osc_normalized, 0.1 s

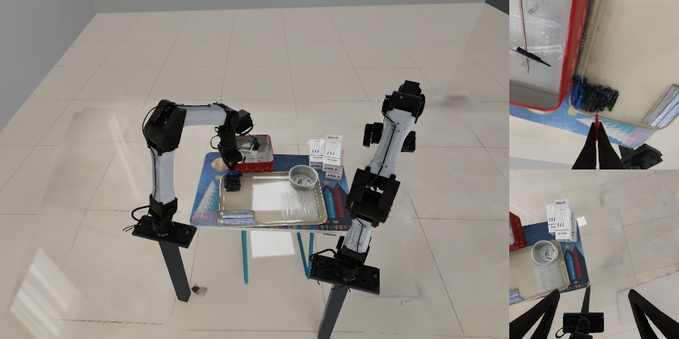R 275 -356 311, 49 -2 -87, 1 -100 2, 95. L 287 153 88, 1 -3 -100, -80 -60 1, 4. Camera -599 -182 953, 71 19 -68, 26 -96 0

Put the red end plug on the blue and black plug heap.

[0.000, 0.000, 0.000, 0.000, 0.000, 0.000, -1.00, 0.002, -0.004, -0.043, 0.011, 0.010, 0.005, 1.00]
